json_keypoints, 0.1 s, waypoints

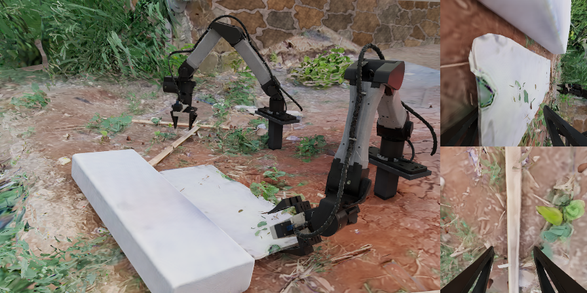R 343 -499 79, 22 21 -95, 77 -63 4, 63. L 411 341 40, 48 -70 -53, 0 -60 80, 93. Camera 905 1028 550, -41 -85 -33, -90 44 0
{"right": {"points": [316.6, -524.7, 193.2, 310.7, -472.7, 77.5, 375.1, -525.5, 80.5]}, "left": {"points": [353.9, 425.2, 102.9, 411.4, 306.9, 85.1, 411.1, 374.6, -5.6]}}

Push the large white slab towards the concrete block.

{"right": {"points": [318.3, -522.1, 187.7, 312.6, -471.2, 71.7, 376.0, -523.2, 74.7]}, "left": {"points": [352.7, 427.3, 102.8, 410.9, 309.5, 84.2, 408.7, 377.2, -6.5]}}
